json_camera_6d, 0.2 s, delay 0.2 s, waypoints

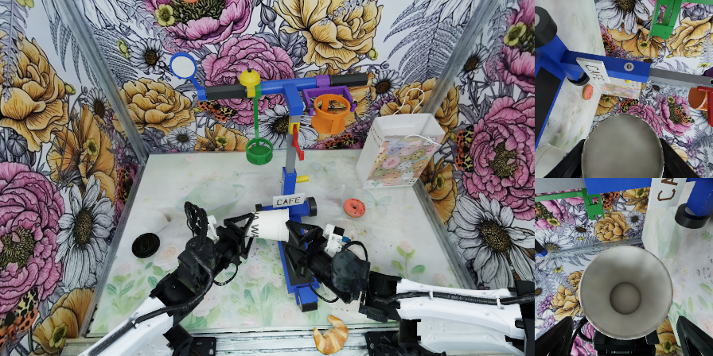R 57 150 684, -65 -48 59, 0 78 63, 94. L -45 126 716, 59 -50 63, 0 -78 -63, 64. Camera 860, 0 -64 -77
{"right": {"position": [0.057, 0.150, 0.684], "rotation": [0.760, -0.410, 0.504, 0.001, 0.777, 0.630], "gripper": 0.094}, "left": {"position": [-0.045, 0.126, 0.716], "rotation": [-0.805, -0.371, 0.463, -0.001, -0.780, -0.626], "gripper": 0.064}}

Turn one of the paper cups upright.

{"right": {"position": [0.035, 0.135, 0.702], "rotation": [0.789, -0.394, 0.471, 0.012, 0.776, 0.630], "gripper": 0.094}, "left": {"position": [-0.045, 0.125, 0.715], "rotation": [-0.804, -0.379, 0.459, 0.003, -0.774, -0.634], "gripper": 0.062}}
